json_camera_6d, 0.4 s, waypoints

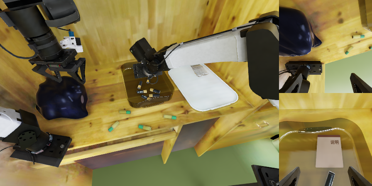R 34 -116 611, -6 -11 99, 99 -16 4, 84. L -222 -43 377, 7 66 75, 98 8 -17, 85. Camera 439, -7 -66 -75
{"right": {"position": [0.034, -0.116, 0.611], "rotation": [-0.152, -0.981, -0.120, 0.987, -0.158, 0.040], "gripper": 0.084}, "left": {"position": [-0.222, -0.043, 0.377], "rotation": [0.174, -0.746, 0.642, 0.982, 0.082, -0.171], "gripper": 0.085}}

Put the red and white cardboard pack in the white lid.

{"right": {"position": [0.035, -0.117, 0.619], "rotation": [-0.160, -0.981, -0.113, 0.986, -0.164, 0.029], "gripper": 0.085}, "left": {"position": [-0.222, -0.043, 0.377], "rotation": [0.168, -0.749, 0.641, 0.983, 0.076, -0.169], "gripper": 0.085}}
